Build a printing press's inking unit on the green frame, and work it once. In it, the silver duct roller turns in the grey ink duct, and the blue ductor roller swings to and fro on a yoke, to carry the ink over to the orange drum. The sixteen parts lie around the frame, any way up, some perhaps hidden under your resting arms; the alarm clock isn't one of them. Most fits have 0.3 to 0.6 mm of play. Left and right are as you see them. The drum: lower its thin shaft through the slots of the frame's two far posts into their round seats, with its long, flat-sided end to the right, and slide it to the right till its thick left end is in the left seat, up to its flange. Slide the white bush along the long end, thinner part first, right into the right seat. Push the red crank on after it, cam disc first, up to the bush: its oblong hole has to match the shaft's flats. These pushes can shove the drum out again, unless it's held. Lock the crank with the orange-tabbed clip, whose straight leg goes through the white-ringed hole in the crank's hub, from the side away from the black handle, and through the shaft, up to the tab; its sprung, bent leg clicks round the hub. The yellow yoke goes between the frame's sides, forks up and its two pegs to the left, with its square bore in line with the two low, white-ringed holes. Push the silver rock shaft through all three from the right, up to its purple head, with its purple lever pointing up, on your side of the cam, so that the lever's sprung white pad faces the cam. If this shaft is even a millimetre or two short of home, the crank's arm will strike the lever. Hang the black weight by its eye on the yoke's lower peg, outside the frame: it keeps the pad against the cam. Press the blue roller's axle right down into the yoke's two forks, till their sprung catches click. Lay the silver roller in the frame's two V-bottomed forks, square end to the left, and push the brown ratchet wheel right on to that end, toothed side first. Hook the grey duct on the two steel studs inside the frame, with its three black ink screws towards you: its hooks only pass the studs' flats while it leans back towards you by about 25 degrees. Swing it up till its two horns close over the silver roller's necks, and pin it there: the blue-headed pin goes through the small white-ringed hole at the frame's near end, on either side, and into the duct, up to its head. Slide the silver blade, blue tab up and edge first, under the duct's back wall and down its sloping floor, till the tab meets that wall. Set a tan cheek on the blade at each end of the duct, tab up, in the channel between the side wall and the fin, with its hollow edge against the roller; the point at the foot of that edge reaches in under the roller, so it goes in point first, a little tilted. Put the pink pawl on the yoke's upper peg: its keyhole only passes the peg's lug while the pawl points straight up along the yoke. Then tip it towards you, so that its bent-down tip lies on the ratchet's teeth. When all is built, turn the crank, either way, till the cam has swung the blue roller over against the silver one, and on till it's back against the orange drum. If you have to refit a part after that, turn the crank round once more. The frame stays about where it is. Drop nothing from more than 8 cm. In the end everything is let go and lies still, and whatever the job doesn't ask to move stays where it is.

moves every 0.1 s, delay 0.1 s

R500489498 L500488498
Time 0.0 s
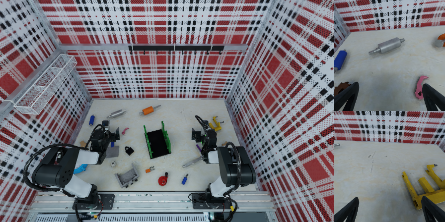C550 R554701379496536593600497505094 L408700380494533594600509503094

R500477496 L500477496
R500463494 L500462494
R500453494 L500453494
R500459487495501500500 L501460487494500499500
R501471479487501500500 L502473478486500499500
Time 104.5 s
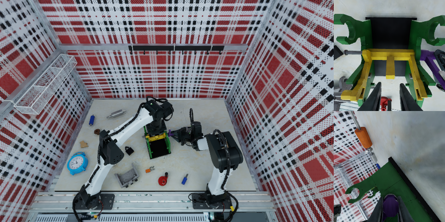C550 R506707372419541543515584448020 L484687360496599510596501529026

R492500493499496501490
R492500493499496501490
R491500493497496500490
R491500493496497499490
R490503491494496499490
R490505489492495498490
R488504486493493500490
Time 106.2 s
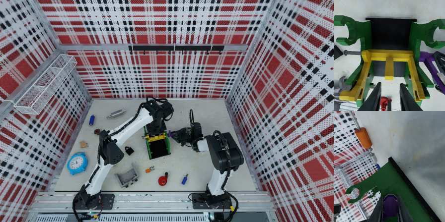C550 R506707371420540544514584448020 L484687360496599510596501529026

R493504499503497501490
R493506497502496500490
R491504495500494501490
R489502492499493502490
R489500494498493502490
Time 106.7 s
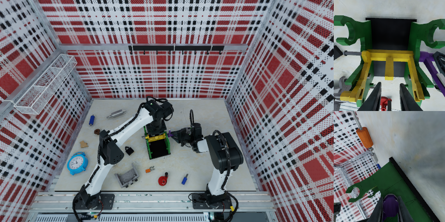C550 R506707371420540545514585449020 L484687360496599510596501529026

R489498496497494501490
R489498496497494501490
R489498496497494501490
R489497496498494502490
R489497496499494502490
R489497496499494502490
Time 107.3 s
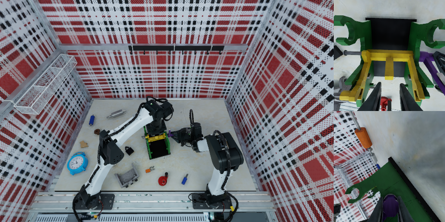C550 R506707371420541544514584448020 L484687360496599510596501529026

R489497496499494502490
R489497496499494502490
R489497496499494502490
R489498494497495501490
R489500492496497500490
R489503489494496499490
R489506486492495498490
R486505483492492500490
R484504479493489501490
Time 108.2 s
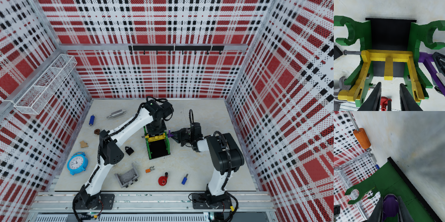C550 R506707370421543543514582445020 L484687360496599510596501529026

R482498481496488504490
R480491483500488506490
R482487489504490507490
R483482495507492508490
R487484500509495506490
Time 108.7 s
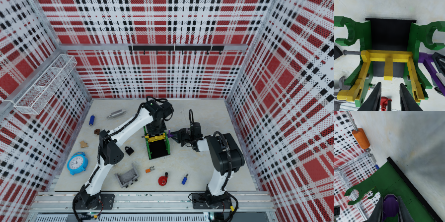C550 R506707370421543544514582445020 L484687360496599510596501529026

R491485506511498505490
R493491506510499503490
R496498506509500501490
R494502502506498501490
R493505499503496500490
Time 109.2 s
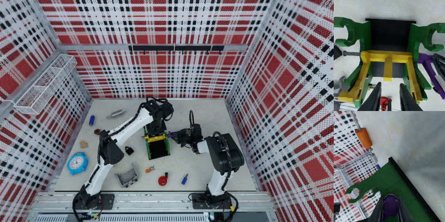C550 R506707369421540546513585449020 L484687360496599510596501529026

R492507496501495500490
R490505493500494501490
R487503491499492502490
R487500493498492502490
R488497495497493502490
R488497495497493502490
R488497495498493502490
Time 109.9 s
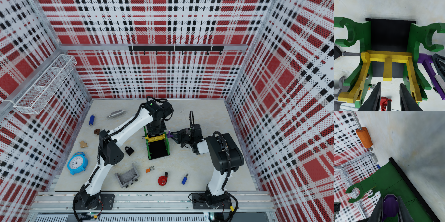C550 R506707369421540546513584448020 L484687360496599510596501529026

R488497495499493502490
R488497495499493502490
R488497495499493502490
R488497495499493502490
R488497495499493502490
R488497495499493502490
R488498493497495501490
R488500491495496500490
R488504487493495499490
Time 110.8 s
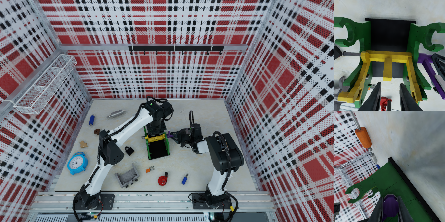C550 R506707369421541545513584447020 L484687360496599510596501529026

R488508484491494498490
R485507480492491500490
R482505476492488502490
R479497478496487505490
R477490481499486507490
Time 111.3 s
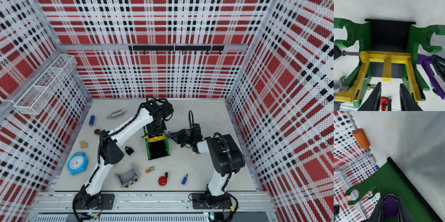C550 R506707369422543545513582444020 L484687360496599510596501529026

R480484488504488508490
R481479495508491509490
R486480501510494507490
R490482507512498506490
R493490508511499503490
R496498508509500501490
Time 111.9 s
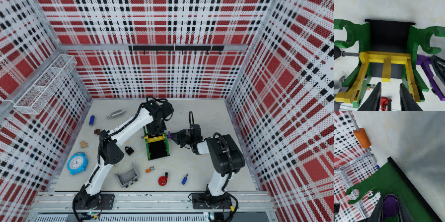C550 R506707368422541546512584447020 L484687360496599510596501529026

R494502502506498500490
R493506498503497500490
R492509495501496499490
R489506492500493500490
R486503489498491502490
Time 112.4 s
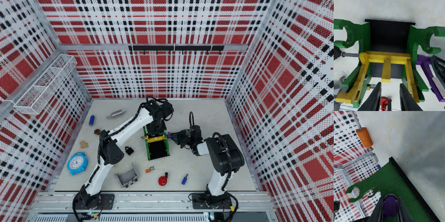C550 R506707368421540547512585449020 L484687360496599510596501529026

R486500491498492502490
R486496494497492502490
R486497494497492502490
R486497494498492502490
R487497494499493502490
R487496494499493502490
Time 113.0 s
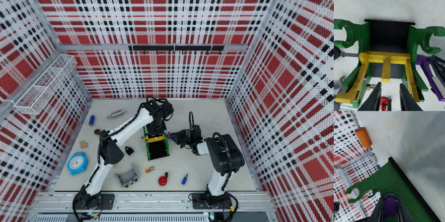C550 R505707368421540547512584448020 L484687360496599510596501529026

R487496494499493502490
R487497494499493502490
R487497494499493502490
R487496494499493502490
R485499495496491501490
R484503497493490500490
R484507493491489499490
R485511488491489498490
R482509481492487501490
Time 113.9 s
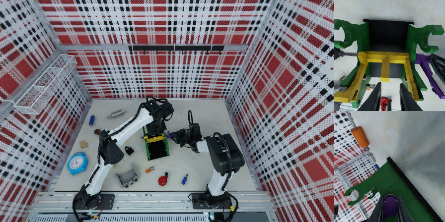C550 R504707369421544542515581443020 L484687360496599510596501529026

R480507475492484503490
R478499477496484506490
R475490479499483509490
R477485486504485510490
R479479494508488510490
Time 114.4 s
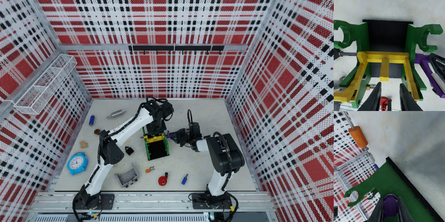C550 R504707369421545541515580442020 L484687360496599510596501529026

R484481501511492509490
R488483508513496507490
R492491508511498504490
R495500508509499501490
R493505502505497500490
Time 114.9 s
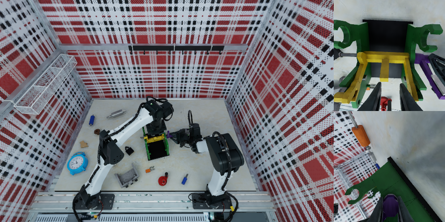C550 R504707369420541544514583447020 L484687360496599510596501529026

R492509497503495500490
R491512494500494499490
R488509490499492501490
R485506486497490502490
R485502489497490502490
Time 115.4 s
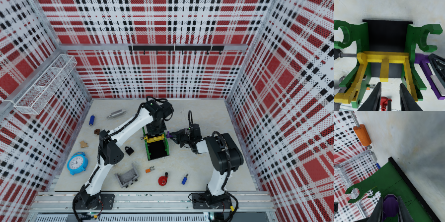C550 R504707369420540544514584448020 L484687360496599510596501529026

R485498492496491502490
R485498492497491502490
R485499492497491502490
R486499491498491502490
R486498491498491503490
R486498491498492503490
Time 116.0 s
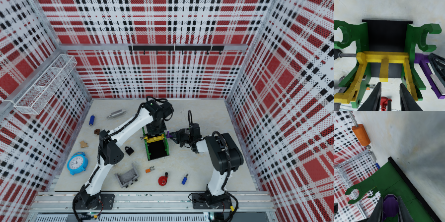C550 R504707369420541543514583447020 L484687360496599510596501529026

R486498491498492503490
R486498491498492503490
R486499491499491502490
R489499493499493502490
R491499495499495502490
R494499496499496501490
R496499498500498501490
R499500499500499500490
R499500500
R499500499500499500524
R499500499500500500524
R499500500500500500521
R502505503
R504509504499503497500
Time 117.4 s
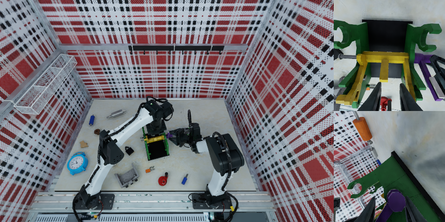C550 R502704368417538540513584448043 L484687360496599510596501529026

R505510505499504497500
R505510505499504496500
R505511505499504496500
R506511505499504496500
R506511505499504496500
R506511505499504496500
R506511506499504496500
R506511505499504496500
R506511505499504496500
R506511506499504496500
R506511505499504496500
R506511505499504496500
R506511506499504496500
R506511506499504496500
R506511505499504496500
R506511505499504496500
R506511505499504496500
R506511505499504496500
R506511505499504496500
R505511505499504496500
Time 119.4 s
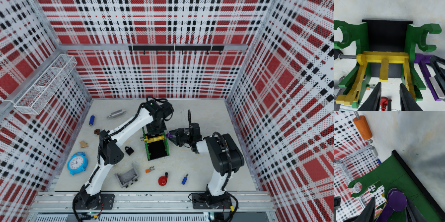C550 R502704368417538541513584448043 L484687360496599510596501529026

R505510504499503497500
R503509502499502498500
R503508501
R502508501
R502508501
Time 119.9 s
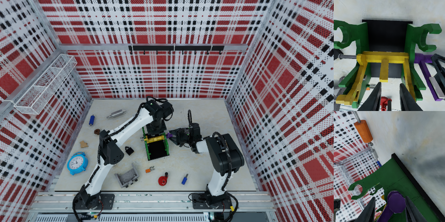C550 R503705368418539542513584448043 L484687360496599510596501529026

R502508501
R502508501
R502507501
R502507501
R502506501
R502505501
R502505501
R501504501
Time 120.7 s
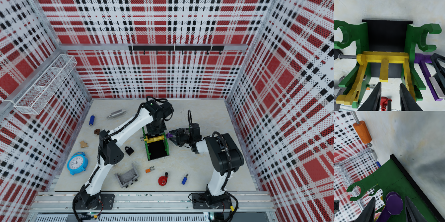C550 R503706368419540542514584447043 L484687360496599510596501529026

hold
hold
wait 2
R509495496 L488494501499504500500
R518491491 L477488502499508501500
R524487487 L465483500498513501500
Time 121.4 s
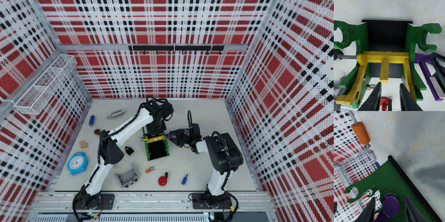C550 R505708368420541543514583446043 L482689360494599509597503526026

R523481485 L457473499499515500500
R518480485501497501500 L458467498500516498500
R515485483499496501500 L462470494500517497500
R514489483498496501500 L463479490499518498500
R513491486499497498500 L461488486498519499500
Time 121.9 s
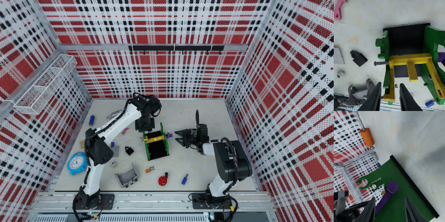C550 R514702365421541545514584448043 L465682360492599507599507511026

R512490490502497495500 L460490486498520498500
R510490493503497494500 L466490488499518497500
R510489498505498491500 L468492486500519496528
R511487503507499489500 L468495483500519496528
R512484507509500486500 L466498480500520496516
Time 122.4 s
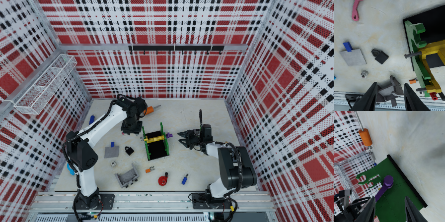C550 R518701363423546545522584451043 L448682354491600503599509490053

R514484508509500485500 L466500479500520495500
R515485507509501484500 L468503479501520495500
R516486506508501483500 L470506477501520495500
R516486503507500483500 L473509477501519495500
R517485503507500483500 L475512476501519495500
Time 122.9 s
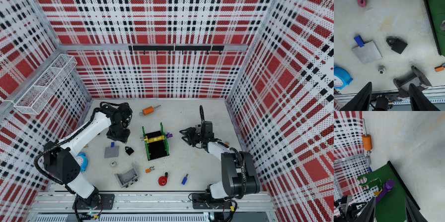C550 R522698365433555550539583460043 L432685344492600501595508470054

R517485502507499482500 L477514476501519495500
R518485499506499482500 L479518475501519495500
R518484498506499482500 L481521476502518495500
R518484497506498482500 L483523476502518495500
R520482495506498481500 L487527480502516495500
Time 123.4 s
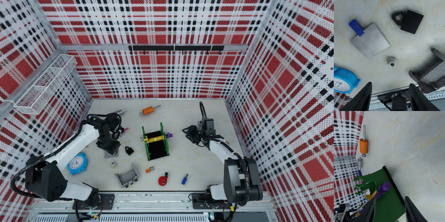C550 R528694366444564553556576468043 L421694332493600499588506452054

R522481493506497479500 L491531484503514495500
R519483493505498482500 L496526491503511495500
R521481490504497480500 L501525498504507495500
R523481487503496478500 L505523505505504495500
R526478484503495476500 L506517506505503495500
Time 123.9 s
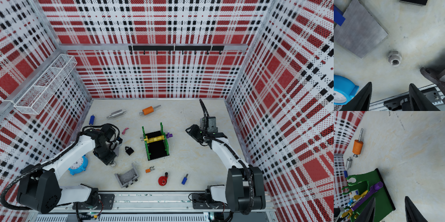C550 R534690364457572554574562475043 L416705326493600498582504442054

R527476481503494475500 L506509505504502495500
R529477477502493474500 L506502506503501495500
R529478474501492473500 L505501503502500496500
R530479470499492473500 L505501500501500496500
R529479468498492473500 L505501499501500496500
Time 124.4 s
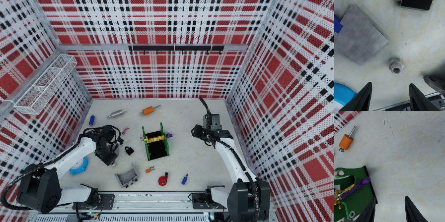C550 R542682358475580555592538486043 L417707328494600501581505441054

R522484475498494480500 L504501499500500496500
R521486475497495482500 L504501499500500496500
R519487476497495484500 L504501499500500496500
R518485477497495485500 L504501499500500497500
R515484480499496488500 L504501498500500497500
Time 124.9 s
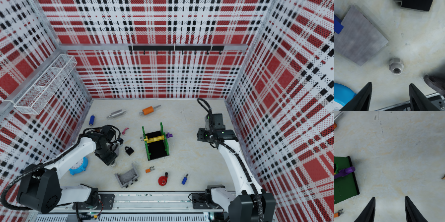C550 R549678351489585551599516494043 L417707328495600501581505442054

R513485482499497490500 L504501498
R512488483499498492500 L503501498
R511488485499499493500 L503501498
R510487486500499494500 L503501498
R509486487500499494500 L503501499
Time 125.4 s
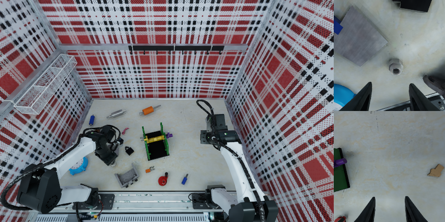C550 R552676347496587549600505499043 L417707328495600501581504442054

R509486487500499494500 L503501498
R508487488500500495500 L503501499
R506489490500501497500 L502500499
R505490491 L502500499
R503490493 L502500499
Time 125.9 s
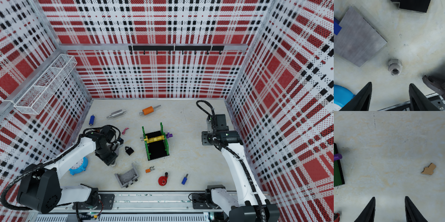C550 R554675345499588548600500501043 L417707328496600501581504442054

R503490494 L502500499
R503489495 L502500499
R502489495 L502500499
R502490495
R502490495
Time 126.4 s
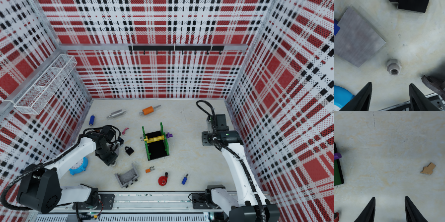C550 R554675345500588548600500501043 L418708328497600501581503442054

R502490494
R502490494
R502491494
R502490495
R502490495
R502490495
R502490495
R502490495
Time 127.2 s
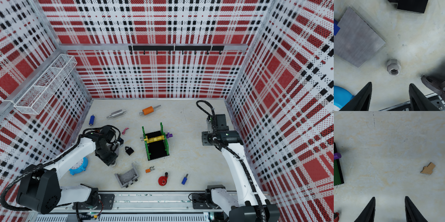C550 R554675344500588548600500501043 L418708328497600501581503442054

R502492495
R502495496
R502499498
hold
hold
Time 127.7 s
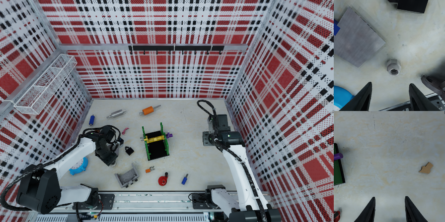C550 R554673343500587549600499501043 L418708328497600501581503442054

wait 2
L502510499500501500500
L503518498
L503517498
L504516501
L505515504
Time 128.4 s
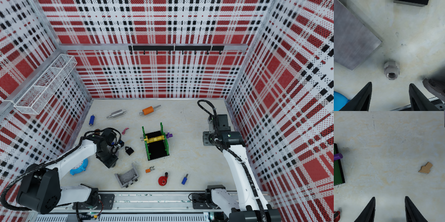C550 R555672343500587549600499500043 L418712326497600501580503441054

L504516503500500499500
L503515502
L503513503
L502512503
L501512502
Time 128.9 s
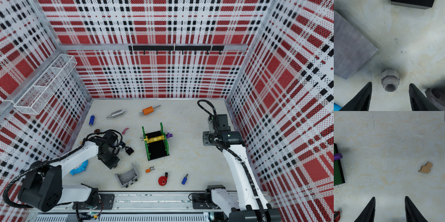C550 R555673343500587549600500500043 L419717327498600502580503441054

L501512502
L501510501
L501507501
L501504501
L501503500
